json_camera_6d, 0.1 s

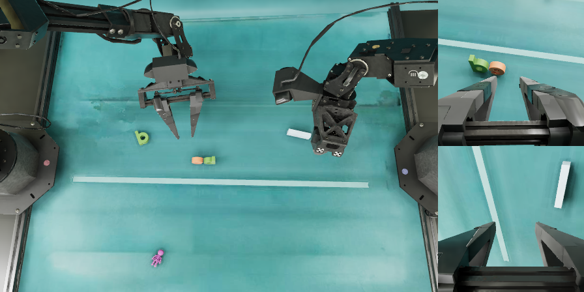R 200 -8 635, -8 58 81, 21 -78 58, 36. L -74 -31 655, 12 96 24, -99 14 -5, 21. Camera 692, -1 -27 -96
{"right": {"position": [0.200, -0.008, 0.635], "rotation": [-0.975, -0.214, 0.062, 0.210, -0.784, 0.584], "gripper": 0.036}, "left": {"position": [-0.074, -0.031, 0.655], "rotation": [0.081, 0.235, -0.969, -0.989, 0.136, -0.050], "gripper": 0.021}}

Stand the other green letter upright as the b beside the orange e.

{"right": {"position": [0.200, -0.008, 0.635], "rotation": [-0.975, -0.214, 0.063, 0.210, -0.784, 0.584], "gripper": 0.036}, "left": {"position": [-0.110, -0.046, 0.660], "rotation": [0.107, 0.243, -0.964, -0.977, 0.204, -0.057], "gripper": 0.022}}
